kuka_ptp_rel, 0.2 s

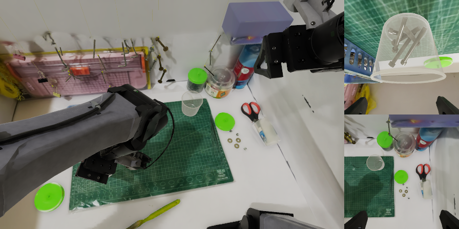R joints -14 77 99 -83 -5 -13, 280 -280 310, 48 -2 -88, 0 -100 2, 92. L joints -45 103 70 -80 -33 53, 233 131 94, 17 63 -76, -97 26 0, 87. Camera 50 -14 558, 50 -14 -85, -16 -98 6

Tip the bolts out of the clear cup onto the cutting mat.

L: PTP_REL {A1 -0.10, A2 0.12, A3 -0.27, A4 0.34, A5 0.05, A6 -0.10}
L: GRIP(87.9)
